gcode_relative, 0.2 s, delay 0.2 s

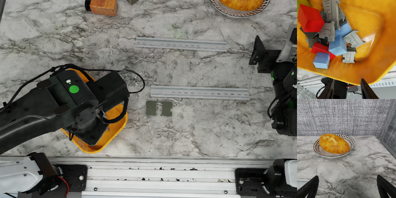R 369 -314 111, 98 -3 -18, -3 -100 0, 92. L 120 189 100, -2 22 -98, -49 -85 -18, 43. Camera 7 -6 712, 30 6 -95, 2 -100 -5

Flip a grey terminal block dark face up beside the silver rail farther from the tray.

T1 G91 G1 X0.0 Y0.0 Z0.0 A0.0 B0.0 C0.0 S91.8
T2 G91 G1 X-0.2 Y-0.4 Z-0.2 A-0.1 B0.0 C0.2 S42.1
